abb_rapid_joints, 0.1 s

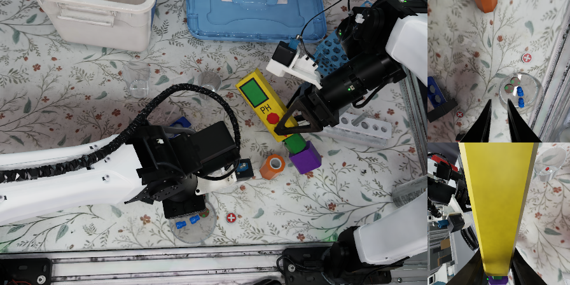R joints 0 97 70 -81 -41 -59, 237 -191 137, -25 66 -71, 71 -37 -60, 35. L joints -66 102 66 -40 3 13, 138 -33 55, 4 -25 -97, -98 -17 0, 24. Camera -1 3 694, 34 -12 -93, -4 -99 11
T_ROB_R: MoveAbsJ [0.5,97.4,70.4,-81.1,-41.1,-58.9], vmax, fine, tool0;
T_ROB_R: g_MoveTo 35.0;
T_ROB_L: MoveAbsJ [-66.5,101.9,65.8,-40.4,3.5,13.2], vmax, fine, tool0;
T_ROB_L: g_MoveTo 23.6;

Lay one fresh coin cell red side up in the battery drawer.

T_ROB_R: g_MoveTo 0.0;
T_ROB_L: MoveAbsJ [-66.7,104.0,62.3,-35.5,2.9,12.7], vmax, fine, tool0;
T_ROB_L: g_MoveTo 22.1;
